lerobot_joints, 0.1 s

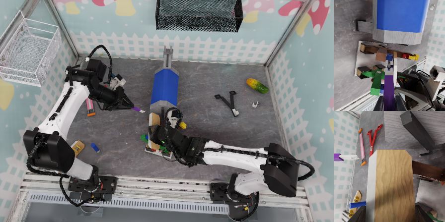R joints 69 80 48 -4 22 71, 202 42 161, 61 56 -56, 4 -73 -68, 56. L joints -7 86 82 -75 44 -15, 271 152 230, 4 -70 -71, 4 -71 70, 12. Camera -145 -12 944, 49 2 -87, 6 -100 1
{"right_j1.pos": 68.8, "right_j2.pos": 79.8, "right_j3.pos": 47.7, "right_j4.pos": -4.3, "right_j5.pos": 21.5, "right_j6.pos": 70.7, "right_grip.pos": 60, "left_j1.pos": -7.4, "left_j2.pos": 85.9, "left_j3.pos": 81.7, "left_j4.pos": -74.8, "left_j5.pos": 43.6, "left_j6.pos": -14.7, "left_grip.pos": 13}

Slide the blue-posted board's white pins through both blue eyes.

{"right_j1.pos": 68.7, "right_j2.pos": 79.8, "right_j3.pos": 47.6, "right_j4.pos": -4.4, "right_j5.pos": 22.1, "right_j6.pos": 70.6, "right_grip.pos": 16, "left_j1.pos": -7.4, "left_j2.pos": 85.9, "left_j3.pos": 81.7, "left_j4.pos": -74.8, "left_j5.pos": 43.6, "left_j6.pos": -14.7, "left_grip.pos": 0}
